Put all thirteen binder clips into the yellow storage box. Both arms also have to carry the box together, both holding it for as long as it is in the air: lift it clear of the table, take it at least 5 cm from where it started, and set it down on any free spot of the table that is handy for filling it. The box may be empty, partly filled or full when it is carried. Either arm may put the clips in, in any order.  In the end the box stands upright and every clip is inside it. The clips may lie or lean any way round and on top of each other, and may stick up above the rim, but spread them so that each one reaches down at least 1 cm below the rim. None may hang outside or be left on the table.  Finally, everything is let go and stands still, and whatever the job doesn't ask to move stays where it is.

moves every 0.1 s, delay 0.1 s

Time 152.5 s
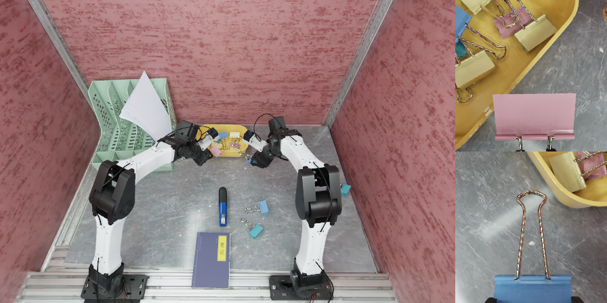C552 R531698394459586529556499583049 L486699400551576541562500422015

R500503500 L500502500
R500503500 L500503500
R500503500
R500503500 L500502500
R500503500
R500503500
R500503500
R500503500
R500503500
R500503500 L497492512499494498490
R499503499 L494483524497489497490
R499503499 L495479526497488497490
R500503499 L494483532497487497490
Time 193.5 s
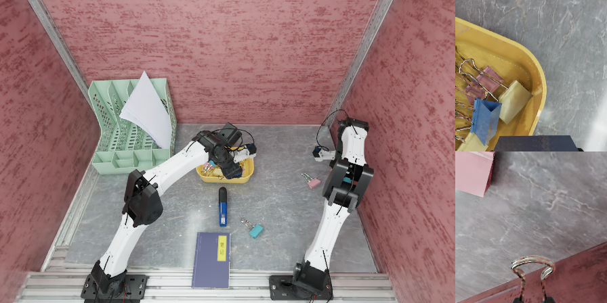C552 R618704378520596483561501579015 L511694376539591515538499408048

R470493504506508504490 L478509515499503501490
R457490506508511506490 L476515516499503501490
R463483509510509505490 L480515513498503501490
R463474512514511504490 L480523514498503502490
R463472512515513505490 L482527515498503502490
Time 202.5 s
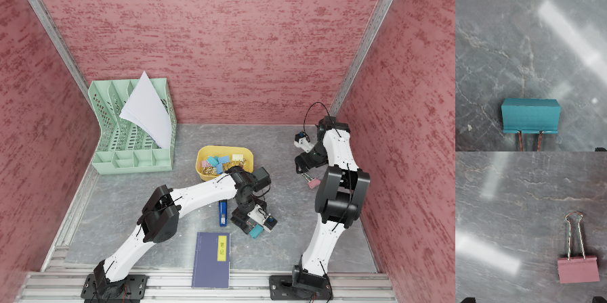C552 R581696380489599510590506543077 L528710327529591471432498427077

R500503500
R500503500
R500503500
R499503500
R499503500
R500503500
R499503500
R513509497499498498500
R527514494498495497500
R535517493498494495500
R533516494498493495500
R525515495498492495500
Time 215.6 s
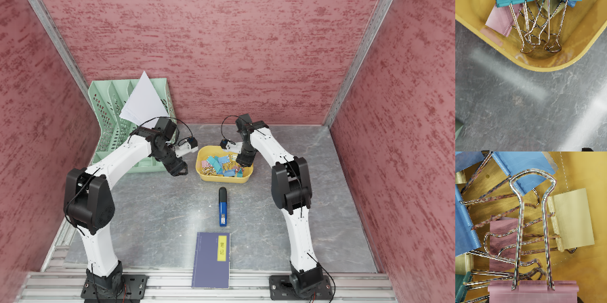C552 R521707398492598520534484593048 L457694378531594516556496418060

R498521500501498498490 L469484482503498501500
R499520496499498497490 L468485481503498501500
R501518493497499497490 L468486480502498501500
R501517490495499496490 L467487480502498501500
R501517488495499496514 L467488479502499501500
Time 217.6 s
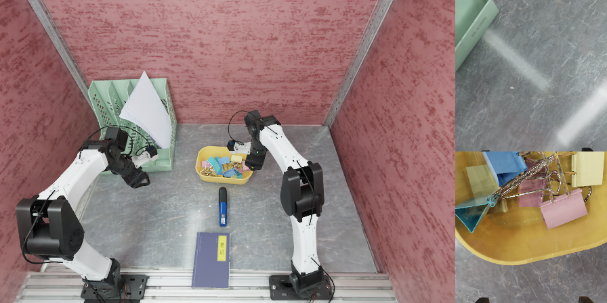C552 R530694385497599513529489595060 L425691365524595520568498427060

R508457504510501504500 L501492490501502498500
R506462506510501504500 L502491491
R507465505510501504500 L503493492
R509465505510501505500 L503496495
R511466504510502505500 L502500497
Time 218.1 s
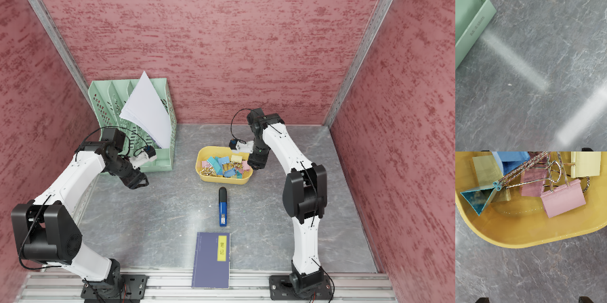C552 R532691384497599513528489595060 L425688363526594521567499426060

R510469503510502504500 L501502498
R507472503509501504500
R504473505509501504500
R503473507509501504500
R503473507509502504500
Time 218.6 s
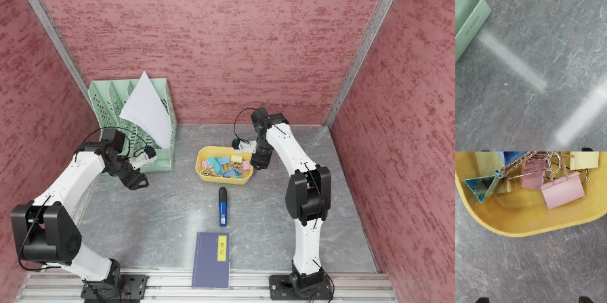C552 R534689383496599513528489595060 L425689362526594520567498425060

R503473507509502503500
R503475507509501503500
R501481506507501502500
R499490505504500502500
R499497504
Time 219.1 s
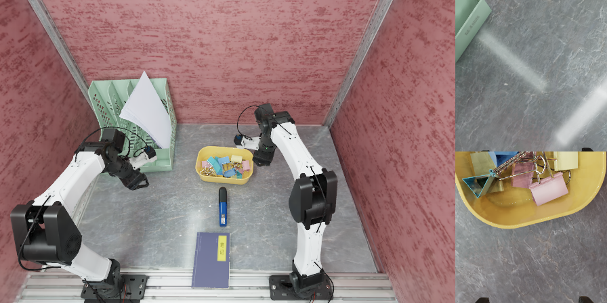C552 R535683384494598520530483594060 L425689362526594520567498425060

R499501503
R500502502
R500502501
R500503501
R500503501
R500503500
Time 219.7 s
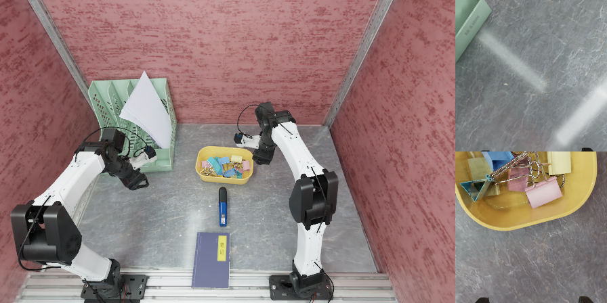C552 R535682385493597521530482594060 L425689362526594520567498425060

R500504500
R500504500
R500504500
R500504500
R500504500
R500503499
hold
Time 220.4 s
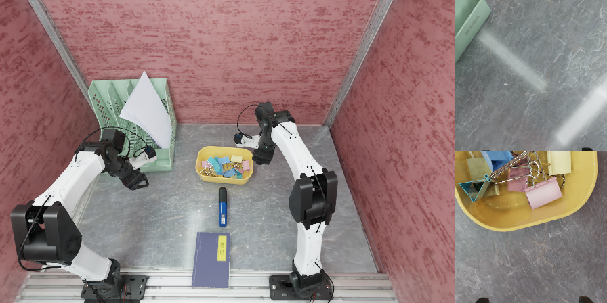C552 R535682385493598521530482594060 L425689362526594520567498425060

hold
hold
hold
hold
hold
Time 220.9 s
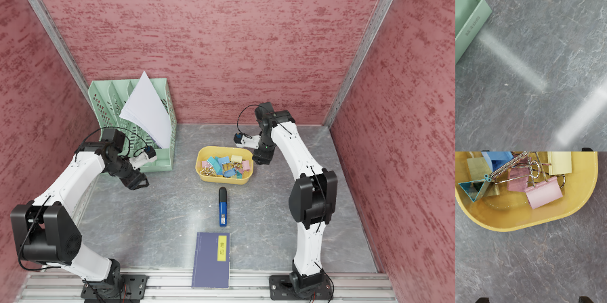C552 R535682385493598521530482594060 L425689362526594521567498425060

hold
hold
hold
hold
hold
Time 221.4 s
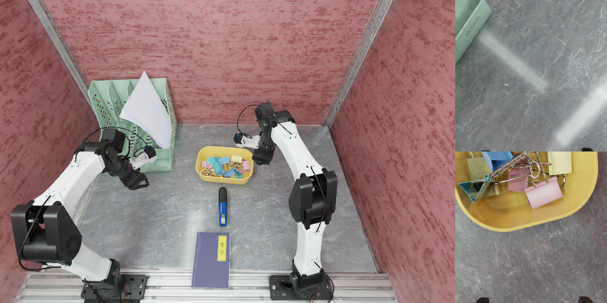C552 R535682385493598521530482594060 L425689362526594521567498425060

done
